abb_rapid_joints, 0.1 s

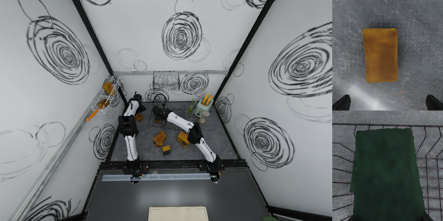R joints 51 140 137 -61 31 50, 415 87 151, 64 -2 -77, -8 -100 -4, 54. L joints 1 125 113 -63 -12 -37, 484 342 117, 25 20 -95, 62 -78 -1, 89. Camera -129 65 889, 64 -1 -77, -2 -100 0
T_ROB_R: MoveAbsJ [51.3,139.6,137.1,-61.4,31.3,50.2], vmax, fine, tool0;
T_ROB_R: g_MoveTo 53.5;
T_ROB_L: MoveAbsJ [0.7,125.3,113.0,-63.4,-11.6,-36.7], vmax, fine, tool0;
T_ROB_L: g_MoveTo 89.3;

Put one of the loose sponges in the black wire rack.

T_ROB_R: MoveAbsJ [50.9,142.2,138.2,-60.7,33.2,51.8], vmax, fine, tool0;
T_ROB_R: g_MoveTo 18.2;
T_ROB_L: MoveAbsJ [2.0,125.5,112.6,-61.5,-12.8,-37.4], vmax, fine, tool0;
T_ROB_L: g_MoveTo 90.2;
